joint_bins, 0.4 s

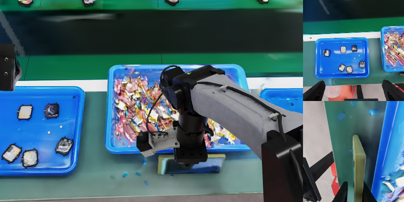R joints 25 97 62 -69 -5 -67, 199 -102 61, -26 -1 -97, 97 1 -26, 21. L joints 11 76 101 -86 6 11, 271 255 325, 48 -1 -88, -2 -100 0, 92. Camera 0 1 715, 48 -3 -88, -1 -100 3

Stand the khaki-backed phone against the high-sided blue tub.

127 128 140 116 128 127 60 128 128 128 128 128 128 254
